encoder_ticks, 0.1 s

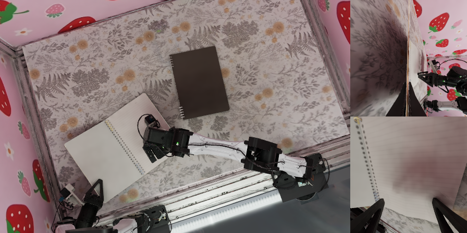R joints 61 133 107 -45 -6 46, 244 161 32, 6 34 -94, 27 -91 -32, 95. L joints 75 102 38 -67 63 58, 179 400 68, 77 -52 -36, 14 -41 90, 4. Camera 178 118 1422, 11 -4 -99, -31 -95 0
2746,3560,3270,1533,1976,2574,95,2901,3204,2484,1291,2761,2713,4

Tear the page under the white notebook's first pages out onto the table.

2746,3554,3246,1560,2001,2578,95,2919,3281,2517,1255,2739,2790,0
